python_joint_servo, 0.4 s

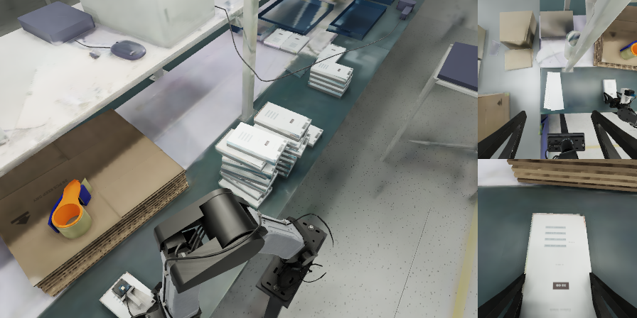R joints 64 125 47 11 36 56, 249 -29 24, 67 3 -74, 2 -100 -2, 84. L joints 13 76 98 -83 7 12, 275 357 423, 50 -2 -87, -2 -100 1, 95. Camera -44 -4 834, 35 -53 -77, -82 -57 1
right.servo_j([1.120, 2.186, 0.827, 0.193, 0.634, 0.969])
right.gripper.move(0.084)
left.servo_j([0.230, 1.326, 1.716, -1.455, 0.130, 0.209])
left.gripper.move(0.095)

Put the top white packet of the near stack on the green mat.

right.servo_j([1.121, 2.190, 0.817, 0.187, 0.673, 0.975])
right.gripper.move(0.078)
